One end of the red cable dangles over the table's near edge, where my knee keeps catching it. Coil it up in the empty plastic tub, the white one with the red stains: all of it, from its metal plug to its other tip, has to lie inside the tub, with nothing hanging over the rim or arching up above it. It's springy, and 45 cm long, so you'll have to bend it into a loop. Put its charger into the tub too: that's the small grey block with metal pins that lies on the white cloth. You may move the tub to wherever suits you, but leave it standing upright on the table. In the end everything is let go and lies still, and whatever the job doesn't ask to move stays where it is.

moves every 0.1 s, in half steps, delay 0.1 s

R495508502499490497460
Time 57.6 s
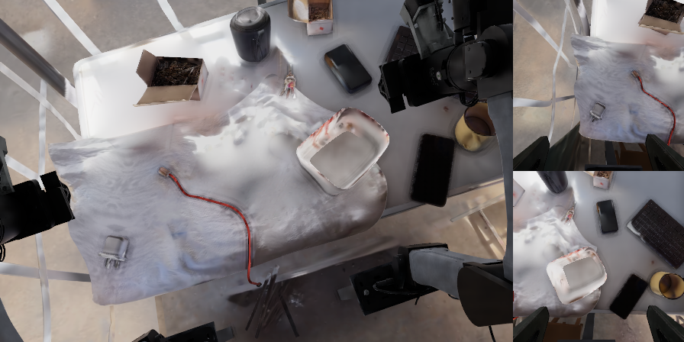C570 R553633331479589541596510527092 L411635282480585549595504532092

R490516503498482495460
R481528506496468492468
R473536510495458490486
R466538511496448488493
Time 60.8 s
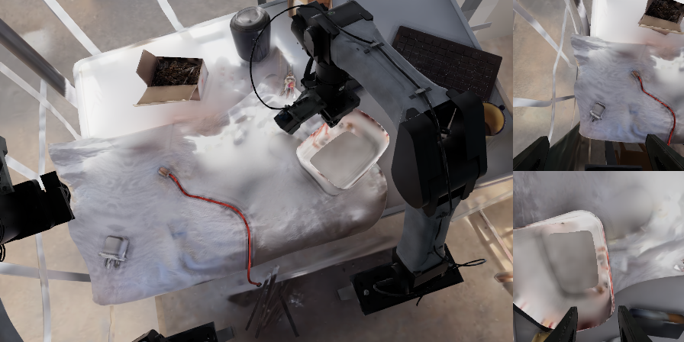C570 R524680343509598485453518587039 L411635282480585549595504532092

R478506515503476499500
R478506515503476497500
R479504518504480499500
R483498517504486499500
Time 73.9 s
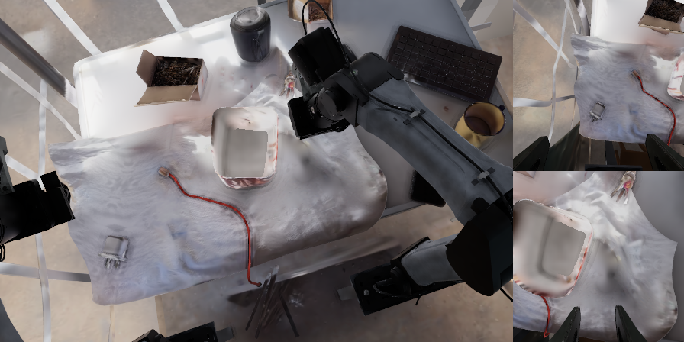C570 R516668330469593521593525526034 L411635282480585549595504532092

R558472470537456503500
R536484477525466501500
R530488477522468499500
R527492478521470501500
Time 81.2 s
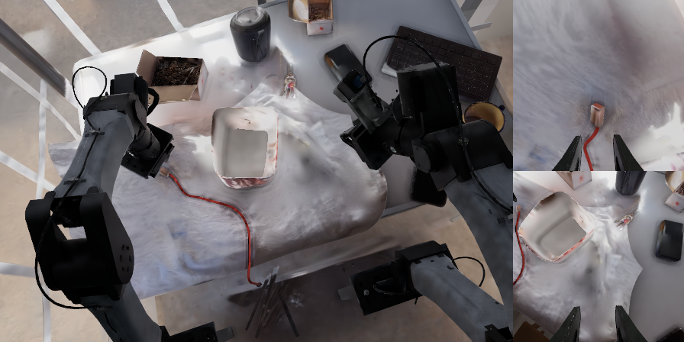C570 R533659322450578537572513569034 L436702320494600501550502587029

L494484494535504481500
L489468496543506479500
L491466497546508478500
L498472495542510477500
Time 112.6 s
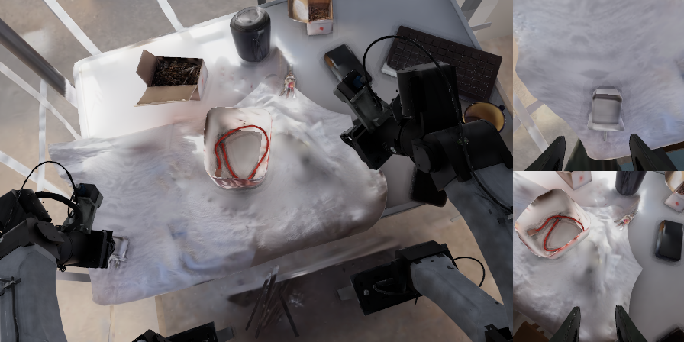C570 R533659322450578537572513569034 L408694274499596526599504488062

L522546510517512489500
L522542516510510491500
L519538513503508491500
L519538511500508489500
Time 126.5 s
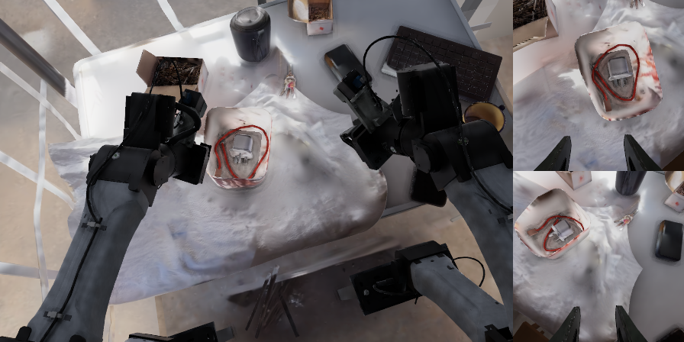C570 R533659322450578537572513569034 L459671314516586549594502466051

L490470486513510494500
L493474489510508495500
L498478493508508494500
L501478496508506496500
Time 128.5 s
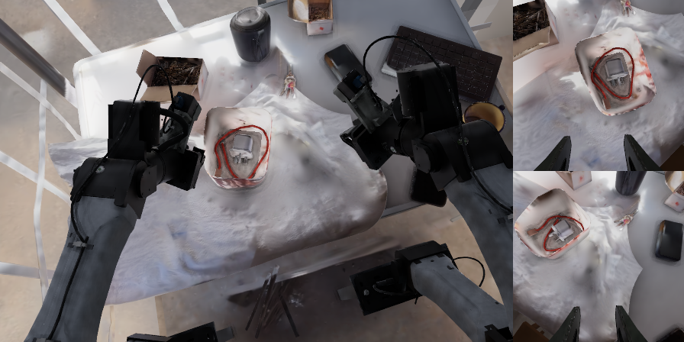C570 R533659322450578537572513569034 L458667312520583552592502461051

hold
hold
hold
hold
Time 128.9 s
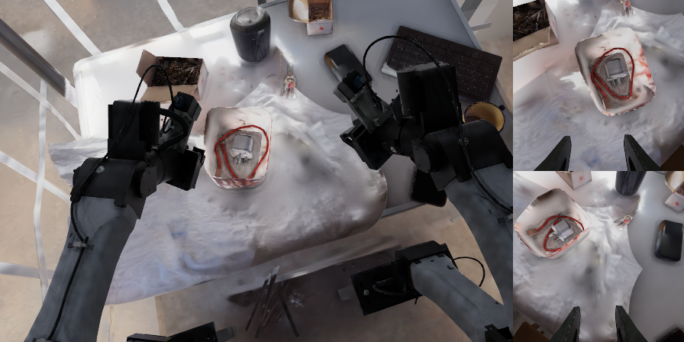C570 R533659322450578537572513569034 L458667312520583552592502461051

done
